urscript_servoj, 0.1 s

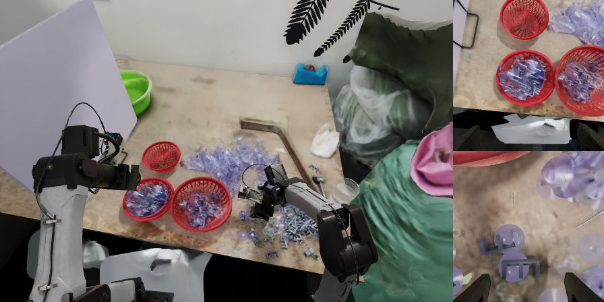R joints 20 107 69 -35 -22 -57, 345 -85 46, 11 45 -89, 99 -17 4, 72. L joints 14 76 99 -84 7 11, 273 326 317, 50 0 -87, 1 -100 1, 92. Camera -68 3 879, 64 4 -77, 8 -100 1
servoj([0.3566, 1.8705, 1.2026, -0.6177, -0.3866, -1.0020]) # right
rq_move(56) # right
servoj([0.2420, 1.3278, 1.7288, -1.4645, 0.1204, 0.1905]) # left
rq_move(0) # left

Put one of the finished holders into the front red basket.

servoj([0.3632, 1.8745, 1.2069, -0.6209, -0.3790, -1.0103]) # right
rq_move(55) # right
